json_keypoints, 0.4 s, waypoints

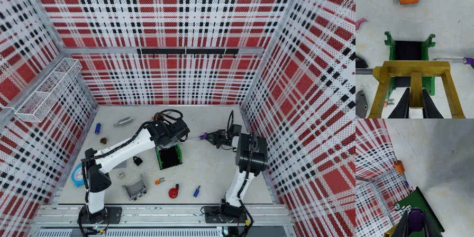R 416 -258 59, 46 80 -37, -47 -13 -87, 20. L 292 -21 217, 53 3 -84, 28 -95 14, 16. Camera -124 -71 879, 65 0 -76, 0 -100 0
{"right": {"points": [360.5, -354.0, 103.9, 425.5, -254.9, 76.5, 406.8, -260.3, 41.6]}, "left": {"points": [227.9, -24.6, 318.5, 297.1, -38.2, 219.7, 287.1, -4.0, 214.6]}}

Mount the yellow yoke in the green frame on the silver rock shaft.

{"right": {"points": [360.5, -354.0, 103.9, 420.9, -256.3, 67.8, 411.5, -259.0, 50.3]}, "left": {"points": [230.3, -24.5, 304.3, 296.3, -30.1, 203.8, 290.7, -11.1, 201.0]}}
